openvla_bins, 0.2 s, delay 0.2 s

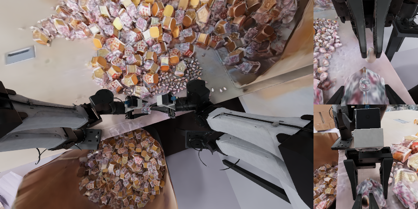R -16 12 439, -97 11 22, -6 -97 24, 11. L -55 17 489, 92 2 39, 6 98 -19, 55. Camera 528, 1 -19 -98

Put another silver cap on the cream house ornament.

129 129 128 128 129 129 0 128 129 128 128 128 128 122
